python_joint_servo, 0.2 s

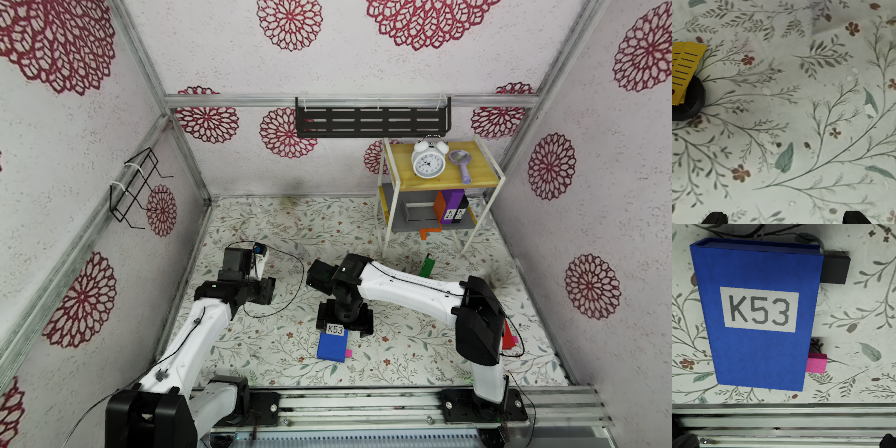R joints 61 114 97 -74 -12 66, 156 40 113, -17 7 -98, -11 -99 -6, 92. L joints -6 64 42 -36 4 7, 281 266 130, 54 -12 -84, -24 -97 -1, 55. Camera -122 64 880, 64 -1 -77, -2 -100 0
right.servo_j([1.062, 1.994, 1.696, -1.297, -0.205, 1.158])
right.gripper.move(0.092)
left.servo_j([-0.100, 1.119, 0.736, -0.631, 0.071, 0.114])
left.gripper.move(0.055)

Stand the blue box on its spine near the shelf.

right.servo_j([1.046, 2.074, 1.743, -1.293, -0.222, 1.148])
left.servo_j([-0.018, 1.125, 0.736, -0.605, 0.114, 0.173])
left.gripper.move(0.047)
